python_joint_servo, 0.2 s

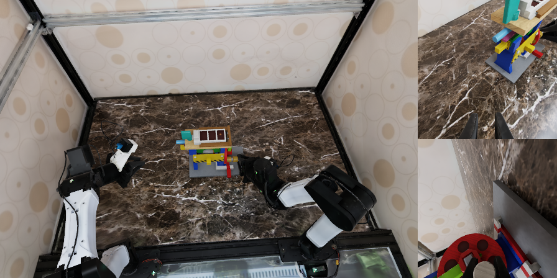R joints 35 95 22 49 11 108, 338 -109 69, 84 35 -41, -46 7 -89, 15. L joints 16 62 47 -40 50 48, 278 253 201, 57 -63 -53, -74 -67 0, 19. Camera -113 46 927, 54 -4 -84, -7 -100 0
right.servo_j([0.611, 1.650, 0.376, 0.856, 0.186, 1.889])
right.gripper.move(0.015)
left.servo_j([0.279, 1.083, 0.826, -0.704, 0.873, 0.833])
left.gripper.move(0.019)

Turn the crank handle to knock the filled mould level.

right.servo_j([0.651, 1.623, 0.391, 0.876, 0.116, 1.887])
right.gripper.move(0.013)
